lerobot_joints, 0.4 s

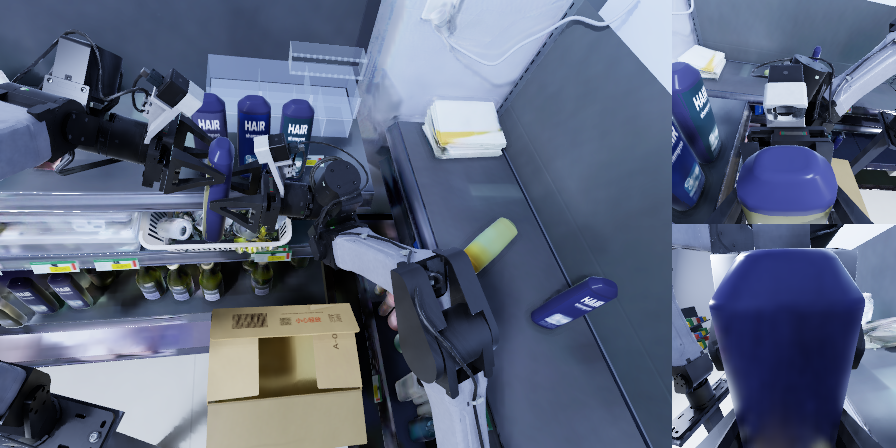R joints 38 138 93 59 -69 23, 344 164 205, -30 95 11, 93 32 -17, 57. L joints 2 87 68 -29 70 38, 353 169 259, 27 -92 -28, -94 -32 16, 55. Camera -1 2 698, 58 -4 -82, 21 -96 20
{"right_j1.pos": 38.2, "right_j2.pos": 137.9, "right_j3.pos": 93.4, "right_j4.pos": 59.4, "right_j5.pos": -69.1, "right_j6.pos": 23.0, "right_grip.pos": 62, "left_j1.pos": 2.1, "left_j2.pos": 87.2, "left_j3.pos": 68.2, "left_j4.pos": -29.3, "left_j5.pos": 69.6, "left_j6.pos": 37.8, "left_grip.pos": 60}

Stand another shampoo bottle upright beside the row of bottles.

{"right_j1.pos": 38.2, "right_j2.pos": 138.0, "right_j3.pos": 93.6, "right_j4.pos": 59.5, "right_j5.pos": -69.2, "right_j6.pos": 23.1, "right_grip.pos": 94, "left_j1.pos": 2.0, "left_j2.pos": 87.3, "left_j3.pos": 68.7, "left_j4.pos": -30.5, "left_j5.pos": 69.0, "left_j6.pos": 38.6, "left_grip.pos": 16}
